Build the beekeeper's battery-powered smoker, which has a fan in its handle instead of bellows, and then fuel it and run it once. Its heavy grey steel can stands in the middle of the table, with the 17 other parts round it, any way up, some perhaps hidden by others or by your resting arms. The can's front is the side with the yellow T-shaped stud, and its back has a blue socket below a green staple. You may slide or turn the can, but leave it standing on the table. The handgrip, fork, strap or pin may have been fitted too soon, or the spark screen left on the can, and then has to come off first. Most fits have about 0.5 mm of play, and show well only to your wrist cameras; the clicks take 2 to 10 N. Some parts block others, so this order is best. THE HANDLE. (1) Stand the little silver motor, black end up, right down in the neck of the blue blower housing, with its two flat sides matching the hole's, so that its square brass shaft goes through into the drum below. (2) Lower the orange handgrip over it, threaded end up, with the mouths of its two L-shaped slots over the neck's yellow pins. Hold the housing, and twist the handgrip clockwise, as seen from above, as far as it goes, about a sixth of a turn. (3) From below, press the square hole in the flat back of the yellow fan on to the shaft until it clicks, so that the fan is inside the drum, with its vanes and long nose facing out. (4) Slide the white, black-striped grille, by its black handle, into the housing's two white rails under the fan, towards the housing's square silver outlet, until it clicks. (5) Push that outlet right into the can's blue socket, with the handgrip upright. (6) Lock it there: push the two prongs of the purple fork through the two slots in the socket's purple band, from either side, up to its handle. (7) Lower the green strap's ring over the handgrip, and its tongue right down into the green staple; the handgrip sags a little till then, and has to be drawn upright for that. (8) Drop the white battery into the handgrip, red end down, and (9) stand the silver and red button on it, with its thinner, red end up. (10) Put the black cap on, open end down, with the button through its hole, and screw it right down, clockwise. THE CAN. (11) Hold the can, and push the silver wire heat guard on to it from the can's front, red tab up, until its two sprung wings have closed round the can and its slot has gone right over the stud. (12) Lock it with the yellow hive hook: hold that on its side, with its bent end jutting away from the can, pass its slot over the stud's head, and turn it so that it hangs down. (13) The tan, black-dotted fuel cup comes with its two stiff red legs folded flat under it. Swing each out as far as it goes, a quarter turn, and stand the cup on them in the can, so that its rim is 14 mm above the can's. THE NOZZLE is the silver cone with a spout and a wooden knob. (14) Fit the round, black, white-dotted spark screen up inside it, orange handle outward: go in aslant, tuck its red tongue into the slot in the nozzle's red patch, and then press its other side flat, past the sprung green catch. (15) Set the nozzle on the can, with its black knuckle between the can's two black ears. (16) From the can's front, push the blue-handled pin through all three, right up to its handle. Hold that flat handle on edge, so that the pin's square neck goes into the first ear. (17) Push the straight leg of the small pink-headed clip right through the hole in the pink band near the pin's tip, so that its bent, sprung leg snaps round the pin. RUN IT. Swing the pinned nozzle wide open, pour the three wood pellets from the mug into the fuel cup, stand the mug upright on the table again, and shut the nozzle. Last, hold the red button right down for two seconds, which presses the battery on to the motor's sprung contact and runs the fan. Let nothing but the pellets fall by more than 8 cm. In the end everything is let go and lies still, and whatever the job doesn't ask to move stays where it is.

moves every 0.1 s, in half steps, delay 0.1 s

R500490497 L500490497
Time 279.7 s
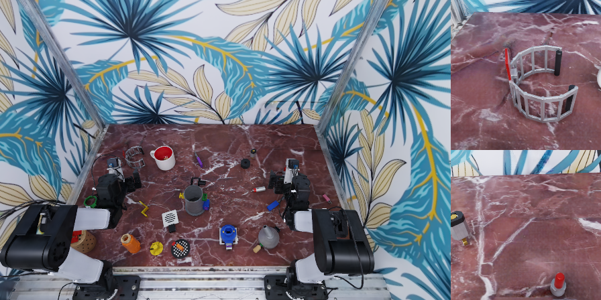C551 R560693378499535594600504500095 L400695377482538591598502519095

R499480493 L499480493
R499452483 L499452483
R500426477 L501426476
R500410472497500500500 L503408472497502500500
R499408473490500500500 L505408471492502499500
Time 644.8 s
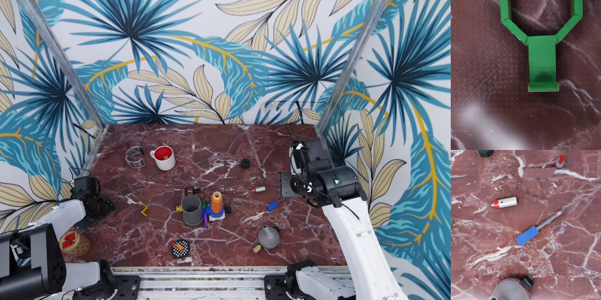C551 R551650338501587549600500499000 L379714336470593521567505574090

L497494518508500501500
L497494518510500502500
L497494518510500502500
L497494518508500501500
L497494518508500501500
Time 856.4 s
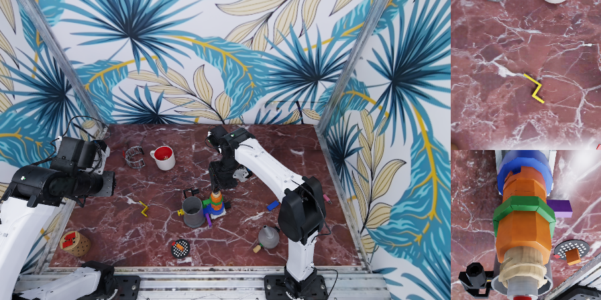C551 R492679346466593484537498407010 L416650337501588548600498501023

R503510500
R503510500
R502510499
R502510499
R502510499
R503510500
R503510500
R503510500
R502510499
R500504500
R500500500
R500500503499504498491
R501500504499510498491
R503500503499506498491
R503500503499502498491
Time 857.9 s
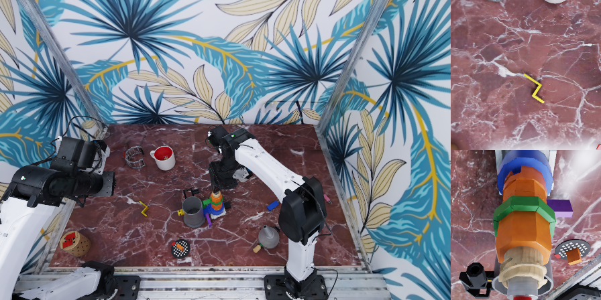C551 R492679346466593485536498407010 L416650337501588548600498501023

R504500502500494497491
R504500499500488497491
R503500497500488497491
R502500496499492498491
R502500496499502498491
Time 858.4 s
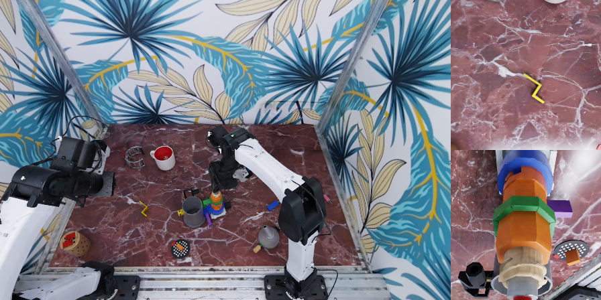C551 R492679346466593484538498408010 L416650337501588548600498501023

R502500496499510498491
R500500497499510498491
R500500497499510498491
R499500498499500498491
R499500498499492498491
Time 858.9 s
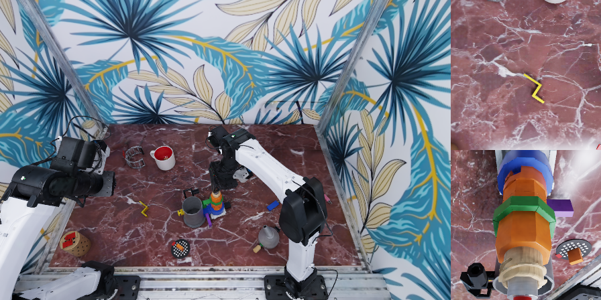C551 R492679346465593485536498407010 L416650337501588548600498501023

R498500501500488497491
R498500501499486498491
R500500500499494498491
R503500500499502498491
hold
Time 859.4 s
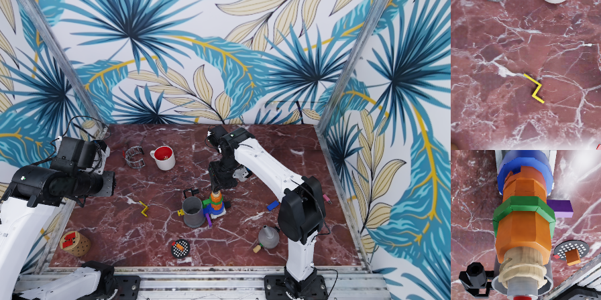C551 R492679347466593484538498408010 L416650337501588548600498501023

hold
hold
hold
hold
R502500499
